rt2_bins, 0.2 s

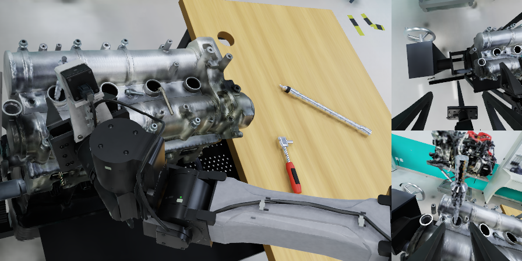R 330 120 247, 93 27 -26, 33 -92 22, 46. L 270 274 308, 44 -2 -90, 0 -100 2, 92. Camera 1 214 740, 44 -44 -78, -22 -90 38

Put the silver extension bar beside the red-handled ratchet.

0 132 129 128 128 129 128 128 128 128 128 128 128 128 0
